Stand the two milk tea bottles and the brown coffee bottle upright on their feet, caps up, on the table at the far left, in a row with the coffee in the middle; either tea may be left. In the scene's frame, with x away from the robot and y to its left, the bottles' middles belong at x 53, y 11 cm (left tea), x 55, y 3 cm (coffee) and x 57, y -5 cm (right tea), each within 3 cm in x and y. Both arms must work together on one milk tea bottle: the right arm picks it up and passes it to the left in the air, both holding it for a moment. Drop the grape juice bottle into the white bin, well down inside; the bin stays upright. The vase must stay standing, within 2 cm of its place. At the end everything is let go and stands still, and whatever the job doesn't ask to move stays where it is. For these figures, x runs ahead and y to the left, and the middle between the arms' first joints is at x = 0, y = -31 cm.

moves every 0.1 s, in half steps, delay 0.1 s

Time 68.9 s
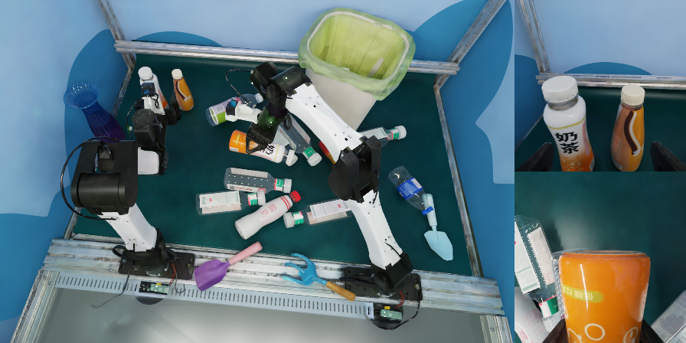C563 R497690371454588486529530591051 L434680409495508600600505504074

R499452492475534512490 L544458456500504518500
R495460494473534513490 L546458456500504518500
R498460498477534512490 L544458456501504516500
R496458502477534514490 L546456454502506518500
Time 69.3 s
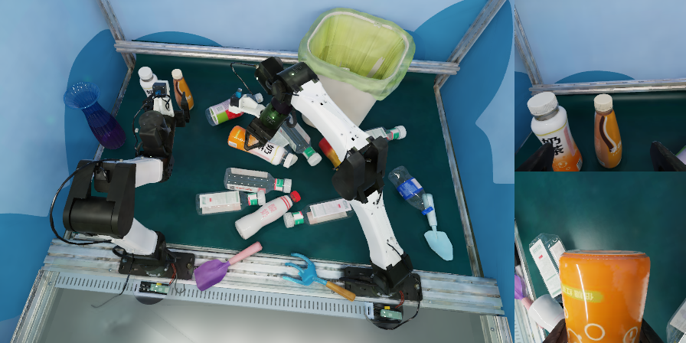C563 R497687369449584482540542581051 L443673403500505600599510499074

R492458503477534514490 L546460450502506520500
R488452505483532516490 L542466452500506520500
R487452507481534516490 L541468446502508522506
R487450509481534516490 L539470442502508526506
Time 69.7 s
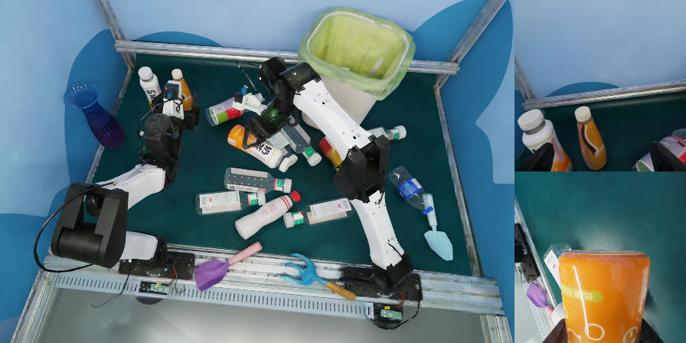C563 R496686368444580479550553568051 L452665397507503600598517493077

R487452511484532518490 L533478445502508524500
R485454513481534516490 L533476439505512528500
R483452514477536516490 L530478433505514532500
R483450516483530516490 L523488444503512528500
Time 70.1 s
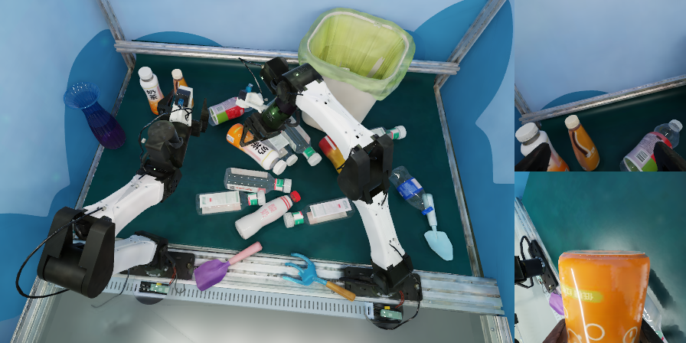C563 R494685369438576478558563552051 L459660387514501599595527486080

R484450518479532516490 L520490438505516530505
R484450518475534516490 L520498432503518534505
R480450520469538517490 L519506418505524538500
R478450520465540517490 L520504414508530539500
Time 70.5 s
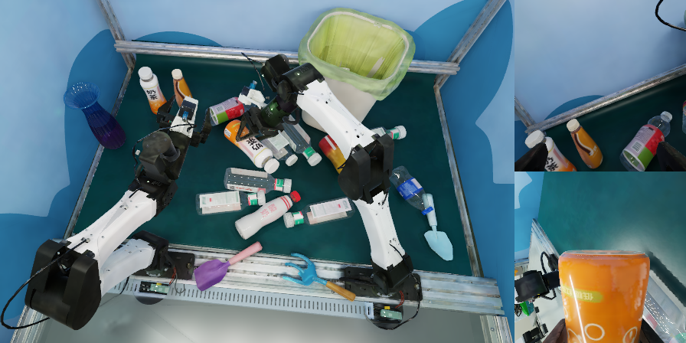C563 R492682370432570477562571534051 L462656377522498597590539480084

R476452522463540517490 L521512418506532542500
R476452522461540518490 L525522421504534544500
R474452524461540518490 L531528427504534544500
R474450526461538516490 L538532430504534544500
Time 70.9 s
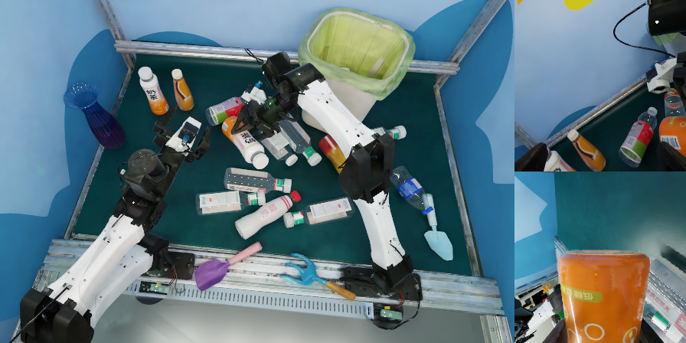C563 R488680371425562477563577502051 L465654363539496592577557470084

R474448526463538517490 L545532440504534542500
R475446528465536517490 L549530447504532540500
R480452526475528514490 L539526462503524530500
R482448526481524514490 L535514471506520524500
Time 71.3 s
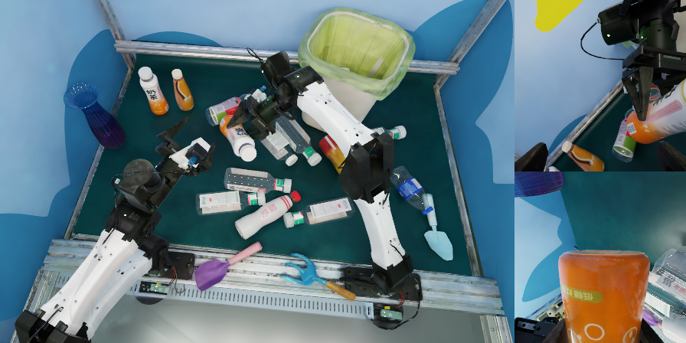C563 R486679373421556478561577479051 L471657356552502585562568461084

R484450524485522515490 L530502475508516519500
R486452523489518515490 L526496480509514515500
R488454521491516513490 L523494484509510513500
R490450519495514513490 L517488488509508509500
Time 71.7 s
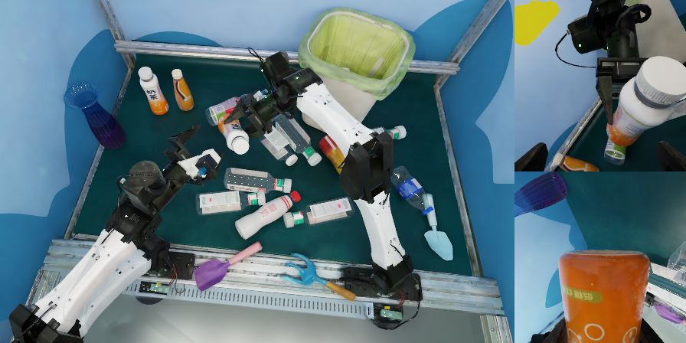C563 R484678374418553479557574465051 L476659353558505581554573457084

R492450519497512512490 L517486490509506509500
R494454517501510512490 L511482493509504505500
R493454515503508512490 L510478495509504505500
R493456515503508512490 L510474495510502503500
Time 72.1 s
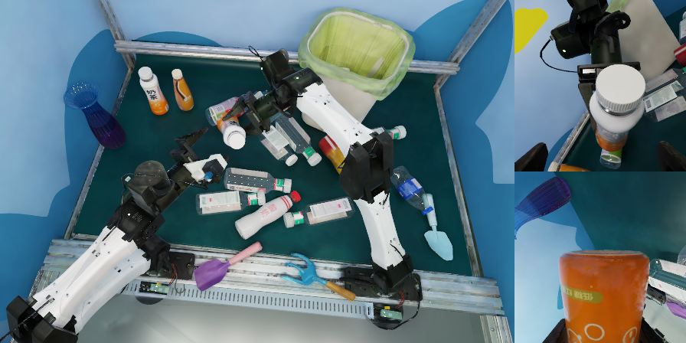C563 R483677375417551480555572458051 L479661352561508579549575455084

R495454514503508512490 L510472495510504503500
R495456513505506512490 L506470495510502501500
R497456510507504511490 L498468498510500499500
R499456510511502511490 L498466498512498497500
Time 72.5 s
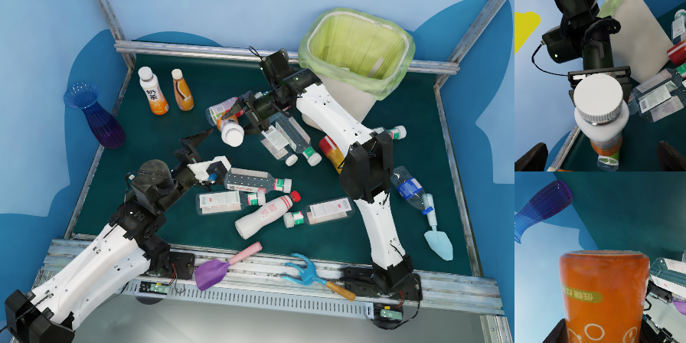C563 R482677376416550480553571454051 L481662352563509577546576454084

R499456510511502511490 L496468498510498497500
R499456508511502511490 L496468498510498497500
R499456508511502511490 L496468498510498497500
R501456508513502509490 L496468498510498497500
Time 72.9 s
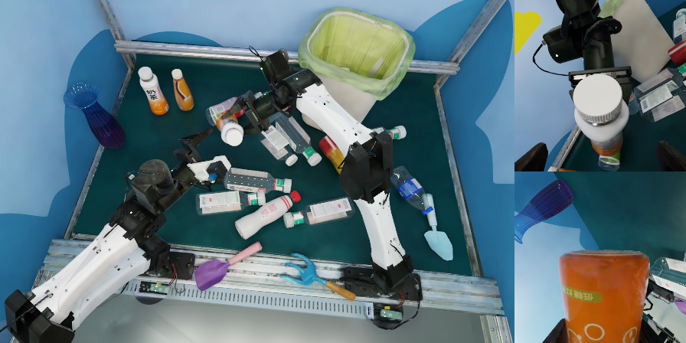C563 R482677376416550480553571453051 L480662352563509577546576454084

R501454510513502511490 L496468498510498497500
R501452510513502511490 L496468498510500497500
R501452510513502511490 L496468498510500497500
R501452510513502511490 L496470498510500497500
